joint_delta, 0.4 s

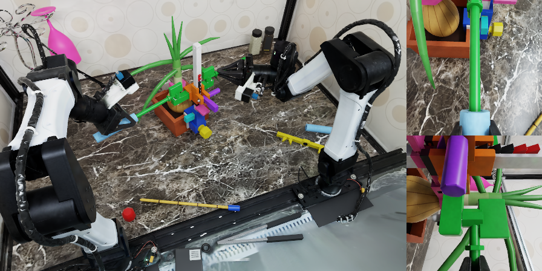R joints 6 102 41 62 -62 -90, 380 -117 195, 38 92 1, -2 -1 100, 9. L joints -3 80 70 -63 39 62, 281 189 196, 19 -63 -75, -95 -32 3, 23. Camera -237 166 730, 59 -21 -78, -34 -94 0

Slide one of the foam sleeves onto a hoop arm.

R500500500500500500491 L470505501536493464477
